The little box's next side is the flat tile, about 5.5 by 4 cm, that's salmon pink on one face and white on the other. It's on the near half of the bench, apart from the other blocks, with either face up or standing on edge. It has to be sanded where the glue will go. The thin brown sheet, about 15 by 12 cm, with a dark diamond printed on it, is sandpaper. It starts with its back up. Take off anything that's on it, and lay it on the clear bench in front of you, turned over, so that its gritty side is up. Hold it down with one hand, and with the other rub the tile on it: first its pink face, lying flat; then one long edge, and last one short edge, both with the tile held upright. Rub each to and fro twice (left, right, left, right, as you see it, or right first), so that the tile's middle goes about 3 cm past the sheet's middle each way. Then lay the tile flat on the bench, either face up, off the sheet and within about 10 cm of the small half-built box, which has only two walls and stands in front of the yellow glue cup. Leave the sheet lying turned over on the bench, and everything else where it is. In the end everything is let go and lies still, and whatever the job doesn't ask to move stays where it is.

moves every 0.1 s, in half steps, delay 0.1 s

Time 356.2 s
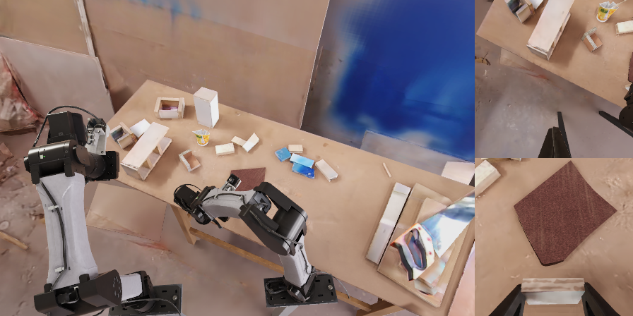C555 R488727364532574560579514440055 L412660350495586550600502507000

R517472520474528544490
R513472521474528546490 L521508519503508494500
R513472519472526546490 L541516537507516489500
R510472515475524542490 L562526554508524483500
R506470513479520539490 L575534565509526477500
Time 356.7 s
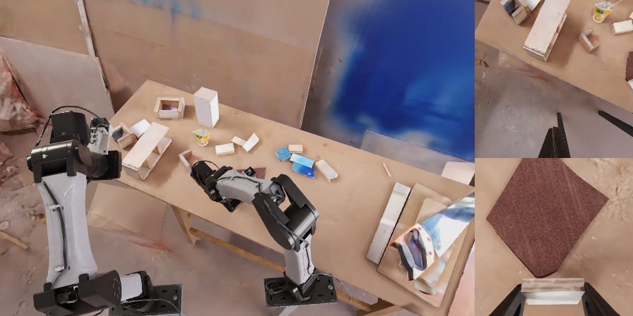C555 R494728368523590538563516424055 L415661352498586551600501503000

R502470512483518537490 L578534570509526475500
R497468508490512528490 L560524555509518479500
R498466512492514527490 L561528550505518479500
R500466514490514528490 L565534546503520477500
R505468520488518530490 L577546548499524476500
